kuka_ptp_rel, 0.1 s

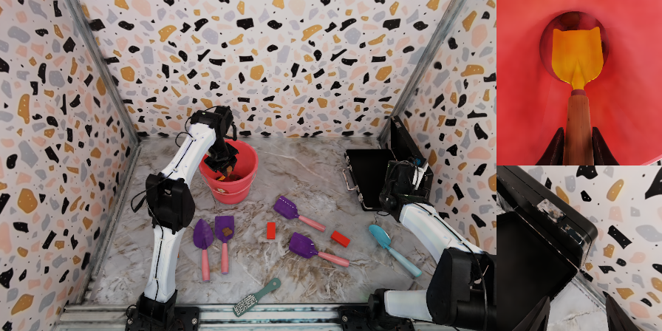R joints -7 78 47 -10 44 10, 329 -471 191, 45 -77 -46, -74 -61 29, 55. L joints -19 132 135 -88 10 -62, 428 131 171, 7 -20 -98, 67 -72 19, 23. Camera -138 67 871, 65 -1 -76, -1 -100 0

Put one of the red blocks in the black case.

R: PTP_REL {A1 0.28, A2 -1.62, A3 -0.80, A4 -1.95, A5 -2.58, A6 -2.07}
R: GRIP(53.7)
L: PTP_REL {A1 -0.29, A2 -0.49, A3 -0.44, A4 0.45, A5 -0.86, A6 -0.45}
L: GRIP(0.0)
